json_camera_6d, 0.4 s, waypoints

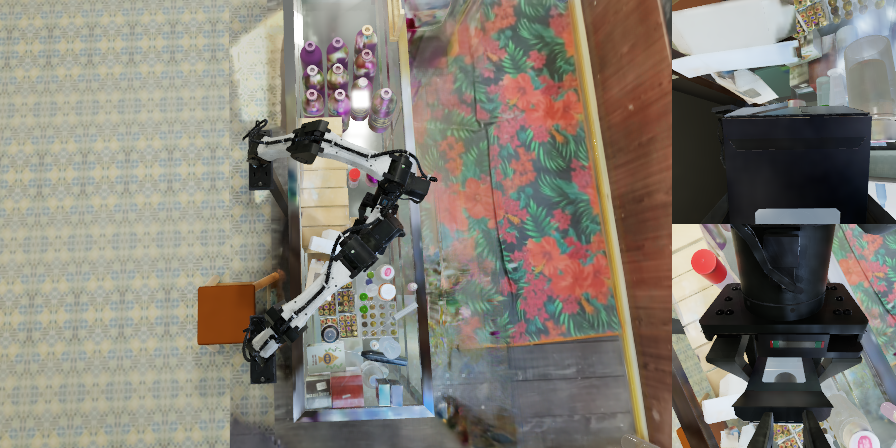R 100 9 1217, 17 -29 94, 92 39 -4, 18. L 102 10 1309, -31 79 53, 92 40 -5, 59. Camera 1454, 0 -16 -99
{"right": {"position": [0.100, 0.009, 1.217], "rotation": [0.357, -0.873, -0.334, 0.919, 0.392, -0.042], "gripper": 0.018}, "left": {"position": [0.102, 0.010, 1.309], "rotation": [0.252, -0.466, 0.848, 0.916, 0.399, -0.053], "gripper": 0.059}}

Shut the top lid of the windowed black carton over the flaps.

{"right": {"position": [0.108, -0.018, 1.203], "rotation": [0.318, -0.803, -0.504, 0.913, 0.403, -0.067], "gripper": 0.016}, "left": {"position": [0.101, 0.009, 1.310], "rotation": [0.252, -0.464, 0.849, 0.917, 0.395, -0.056], "gripper": 0.057}}
